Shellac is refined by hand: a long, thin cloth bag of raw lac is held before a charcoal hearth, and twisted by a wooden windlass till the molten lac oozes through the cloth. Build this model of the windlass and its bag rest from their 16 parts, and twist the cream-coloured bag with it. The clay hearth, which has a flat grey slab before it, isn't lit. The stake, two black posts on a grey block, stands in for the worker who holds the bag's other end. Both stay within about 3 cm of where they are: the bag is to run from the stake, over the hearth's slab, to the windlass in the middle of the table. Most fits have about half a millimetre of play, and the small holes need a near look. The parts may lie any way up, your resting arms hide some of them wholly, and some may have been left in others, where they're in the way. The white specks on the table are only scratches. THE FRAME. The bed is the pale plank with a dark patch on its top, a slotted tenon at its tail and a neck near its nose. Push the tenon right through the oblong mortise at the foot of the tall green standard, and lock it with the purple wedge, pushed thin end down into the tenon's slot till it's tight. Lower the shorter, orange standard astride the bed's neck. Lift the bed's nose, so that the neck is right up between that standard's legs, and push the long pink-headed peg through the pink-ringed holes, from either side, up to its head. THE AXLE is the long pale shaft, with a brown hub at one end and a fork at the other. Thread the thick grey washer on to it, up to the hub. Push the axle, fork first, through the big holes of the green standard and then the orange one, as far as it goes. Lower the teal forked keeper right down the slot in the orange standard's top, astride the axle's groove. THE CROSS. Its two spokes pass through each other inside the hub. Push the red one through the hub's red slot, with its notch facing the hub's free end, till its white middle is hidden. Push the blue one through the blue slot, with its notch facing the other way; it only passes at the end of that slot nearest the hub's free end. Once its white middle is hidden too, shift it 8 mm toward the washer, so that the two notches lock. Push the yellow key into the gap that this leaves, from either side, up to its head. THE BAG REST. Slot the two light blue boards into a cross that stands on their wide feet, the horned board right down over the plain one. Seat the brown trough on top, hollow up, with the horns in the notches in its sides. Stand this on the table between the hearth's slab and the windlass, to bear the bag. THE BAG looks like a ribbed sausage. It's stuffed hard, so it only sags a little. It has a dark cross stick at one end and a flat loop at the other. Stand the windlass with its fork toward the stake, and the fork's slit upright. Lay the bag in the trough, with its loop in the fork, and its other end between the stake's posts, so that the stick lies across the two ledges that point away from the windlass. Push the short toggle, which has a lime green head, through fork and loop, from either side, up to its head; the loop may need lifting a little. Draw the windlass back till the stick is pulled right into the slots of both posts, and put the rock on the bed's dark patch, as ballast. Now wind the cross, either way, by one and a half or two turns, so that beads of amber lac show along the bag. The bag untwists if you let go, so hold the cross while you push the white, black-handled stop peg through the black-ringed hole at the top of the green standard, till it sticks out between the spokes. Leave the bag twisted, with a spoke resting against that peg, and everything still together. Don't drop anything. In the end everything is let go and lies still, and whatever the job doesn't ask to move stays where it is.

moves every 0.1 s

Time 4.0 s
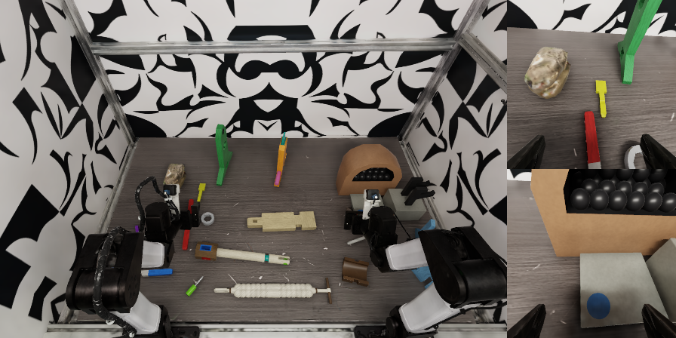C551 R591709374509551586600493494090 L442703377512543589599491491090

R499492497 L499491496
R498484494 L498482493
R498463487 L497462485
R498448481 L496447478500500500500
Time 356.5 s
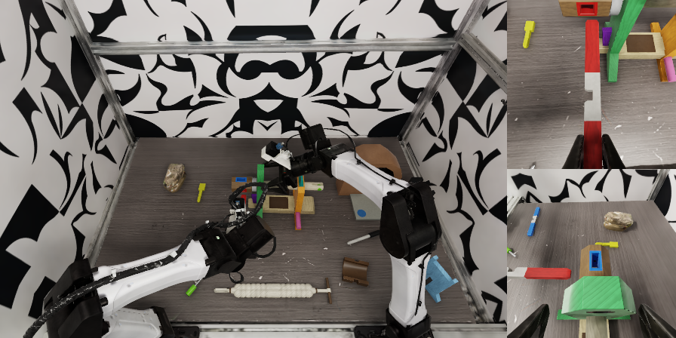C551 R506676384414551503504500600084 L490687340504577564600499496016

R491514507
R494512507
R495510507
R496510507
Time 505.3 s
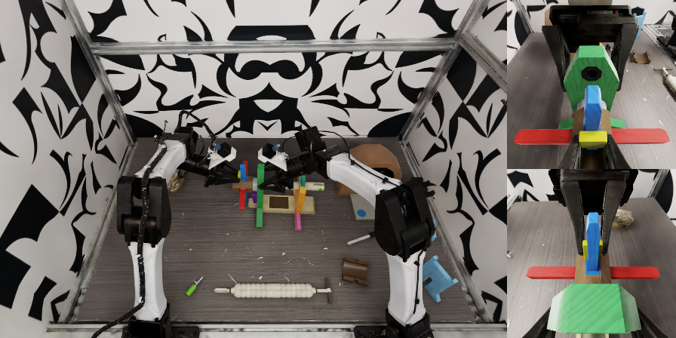C551 R504679385414551503504500600064 L488678384591541496495501400021

L499504499
L499504499
L499504500
L499504500
L499504500
L499504500
L499504500
L499504500
L498503501
L496502502500499501490
L497502501500499501523
L498502501500499501523
L499500501500500500516
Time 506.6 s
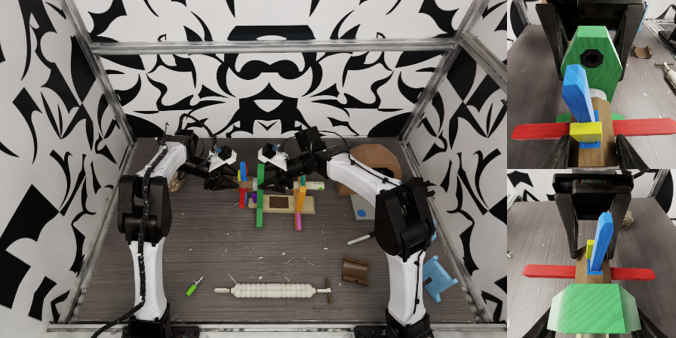C551 R504679385414551503504500600064 L487682383590543495495499400043

L501488501502500497500
L501488501
L502489501
R500500500500500500514 L498487501
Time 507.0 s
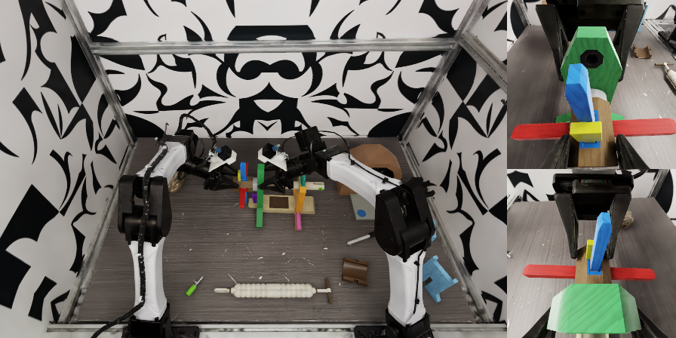C551 R504679385414551504504500600065 L487682383590543495495499400043

R500500500500500500514 L494486501
R508496501500500500511 L485482501
R514492500 L479479502
R515491498 L480479502501499497500
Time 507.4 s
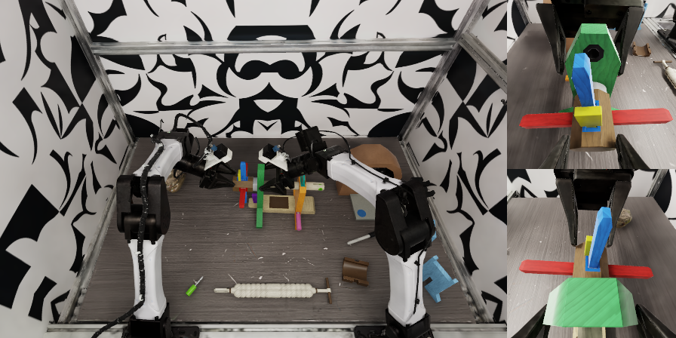C551 R506680386415552505504498600076 L483680384589544495496499400043

R517487497 L485479499501500497500
R515484495498500502500 L491481497501501497500
R513481494498500503500 L493482498502501496500
R512478493499500503500 L493483499502500496500
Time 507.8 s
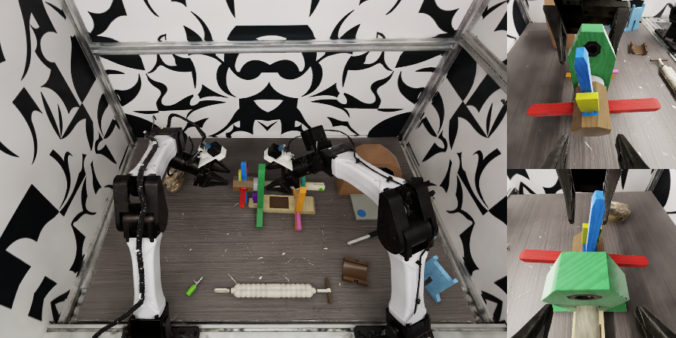C551 R510680387416554505505499600076 L479679384589545494495498400043

R512478493499499503500 L493483500502500496500
R512479492498499503500 L494483501502499496500
R510482490497498503500 L494482501502499496500
R509481490497498504500 L494483500502499496500
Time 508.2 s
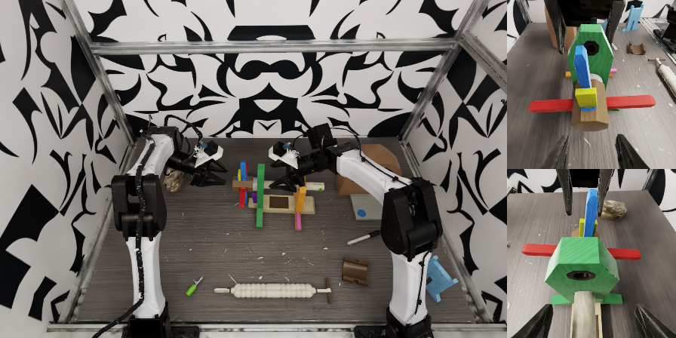C551 R513679387416554506506499600076 L477678384589545494495498400043

R505480490498498504500 L496483501502499496500
R503479491499498504500 L498485501502499496500
R501480491499498504500 L500486501502500496500
R501481491498498504500 L500486502502499496500
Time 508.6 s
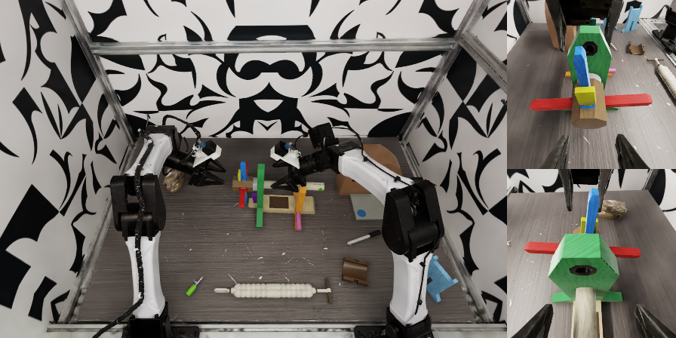C551 R514678387416554506506499600076 L476677384589545494494498400043

R501481492498498504500 L500486502503499496500
R500481492498498504500 L500488502502499497500
R500482494499499504500 L501488501502499497500
R500485497500499503500 L502489501502499497500
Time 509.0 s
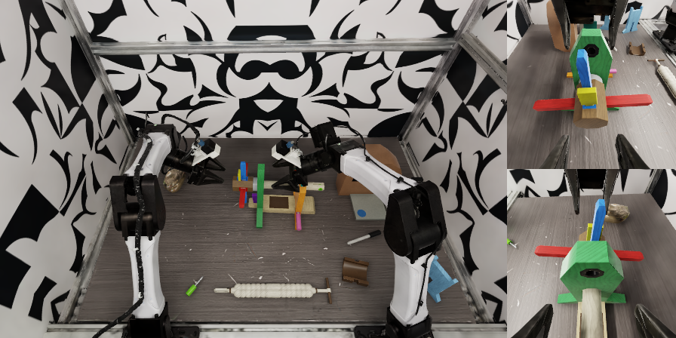C551 R515675385415552504504500600076 L476676384590544495495498400043

R500491499 L502491500502500497500
R500498501 L502493500
R500503500 L501494500
R500504501 L500496500
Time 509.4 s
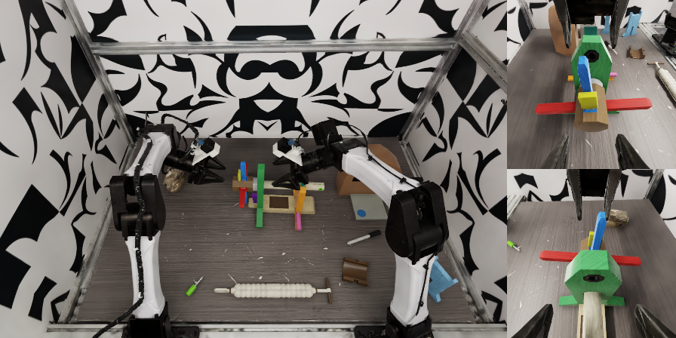C551 R515673385414551504504499600076 L476675384591542495495499400043

R500504501 L500497500
R500504501 L500498499
R500504501 L500498499
R500503501 L500498499
R500503501 L500498499
R500503501 L500498500
R500503501
R500503501
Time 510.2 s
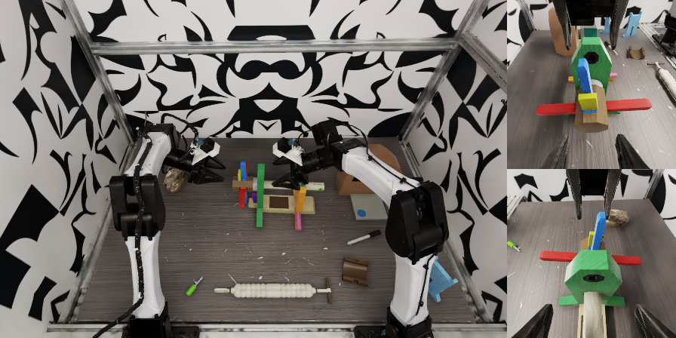C551 R515673385414551504504500600076 L477674384591542495495500400043

R500503501
R500503501
R503501494504501499500
R506499487507502497500
R514495476515504495500
R520483470523506493500
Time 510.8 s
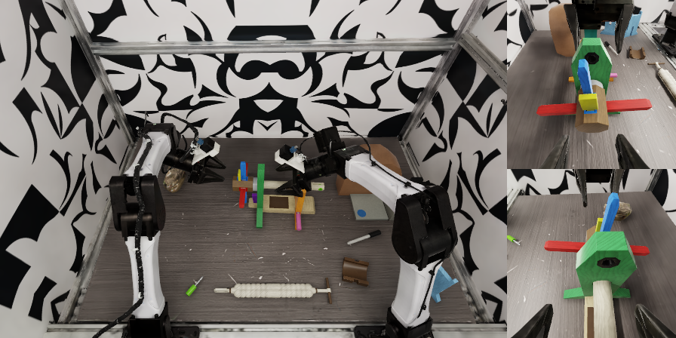C551 R518676379416554507507498600076 L477674384591542495495500400043

R520479474530507493500
R516480483533507492500
R509492494533507491500
R506503500531507490500
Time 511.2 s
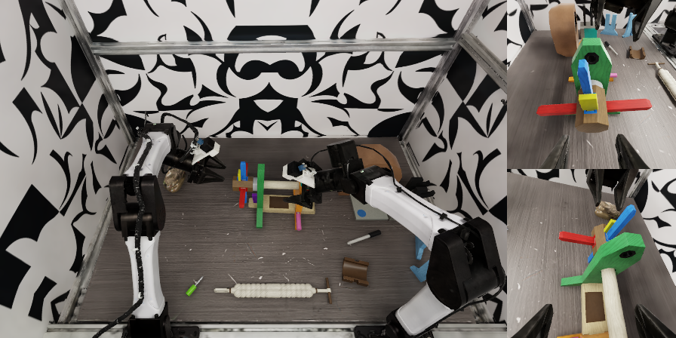C551 R523671371421556526511471595076 L477674384591542495495500400043

R503508506531508490490
R502508510532509490490
R500504514534509491489
R499501516535509491495
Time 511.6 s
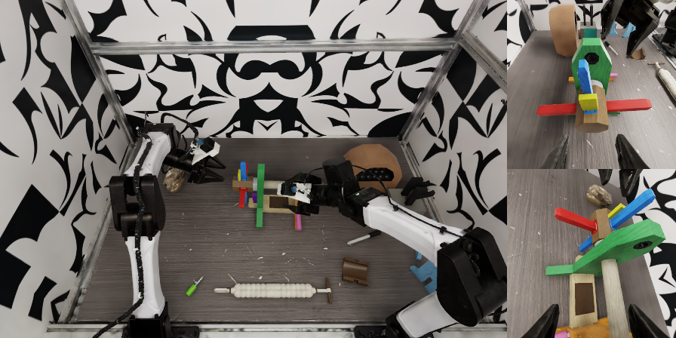C551 R523678370430556543511448585063 L477674384591542495495500400043

R499498516535510492492
R500496516536510492495
R501494516536510493492
R501492516536510493495
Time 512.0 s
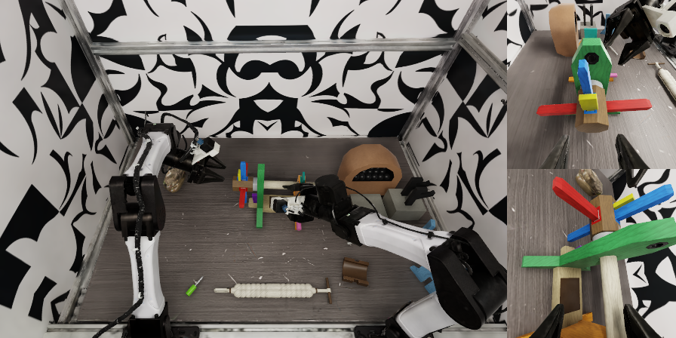C551 R522682371438549561509427567054 L477674384591542495495500400043

R500493516536510493492
R500498515535511493495
R502500513533511493495
R503496511530510494500
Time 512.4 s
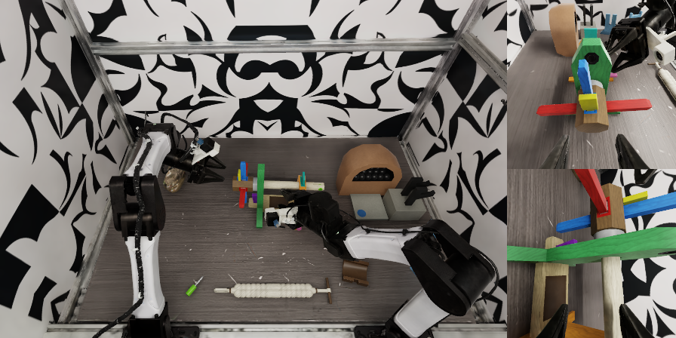C551 R521687373445536575504411546046 L477674384591542495495500400043

R503488510528509496500
R503485509526508497500
R503488507524508497500
R504493504523508497500
